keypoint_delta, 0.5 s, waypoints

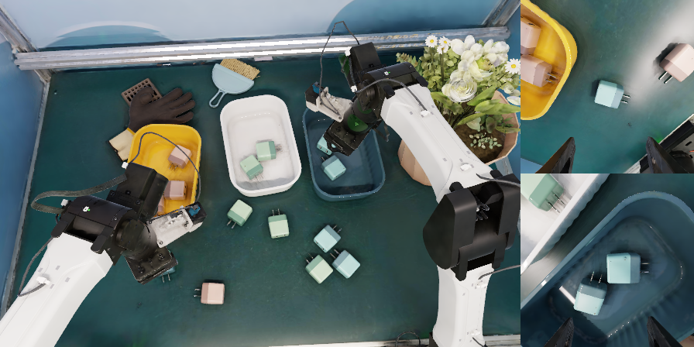R 161 740 389, -17 98 13, 60 0 80, 63. L -209 705 135, -1 100 6, 53 6 -85, 63. Camera 847, -2 92 38, 100 2 0

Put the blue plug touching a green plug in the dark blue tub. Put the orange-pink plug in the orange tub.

R499486336522503481533506472 L564524460469497472530505504
